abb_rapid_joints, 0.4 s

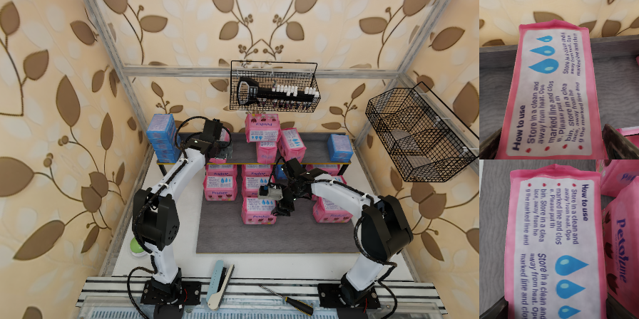R joints 29 101 73 -46 -28 -58, 291 -55 97, -2 54 -84, 100 1 -1, 70. L joints -18 105 97 -37 -8 -9, 492 170 220, 70 -7 -71, -10 -100 0, 92. Camera -123 69 882, 64 1 -77, 1 -100 0
T_ROB_R: MoveAbsJ [28.7,100.6,72.6,-45.6,-27.9,-57.6], vmax, fine, tool0;
T_ROB_R: g_MoveTo 70.3;
T_ROB_L: MoveAbsJ [-17.7,105.4,96.8,-37.1,-8.4,-9.3], vmax, fine, tool0;
T_ROB_L: g_MoveTo 91.8;

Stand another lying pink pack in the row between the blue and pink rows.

T_ROB_R: MoveAbsJ [28.7,101.0,72.2,-44.9,-28.0,-57.7], vmax, fine, tool0;
T_ROB_R: g_MoveTo 92.8;
T_ROB_L: MoveAbsJ [-17.7,105.4,96.9,-37.1,-8.4,-9.2], vmax, fine, tool0;
T_ROB_L: g_MoveTo 50.2;
